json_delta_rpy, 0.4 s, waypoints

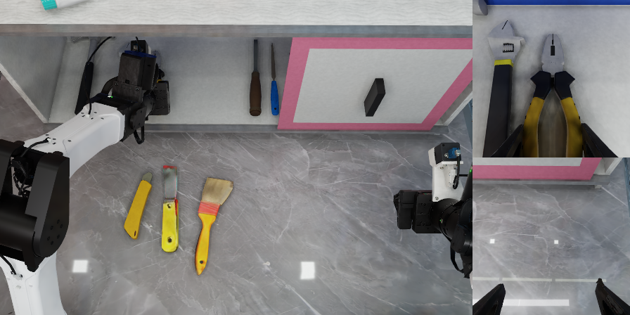R 262 -345 121, 57 0 -82, 0 -100 0, 92. L 530 188 65, 67 0 -74, 1 -100 0, 57. Camera -1 -9 879, 42 1 -91, 0 -100 -1

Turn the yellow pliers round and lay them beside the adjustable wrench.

{"right": {"position": {"x": -0.1, "y": 0.1, "z": 0.3}}, "left": {"position": {"x": 0.8, "y": -1.1, "z": 0.0}, "rotation": {"roll": -0.2, "pitch": 0.0, "yaw": -0.2}, "grip": 0.73}}
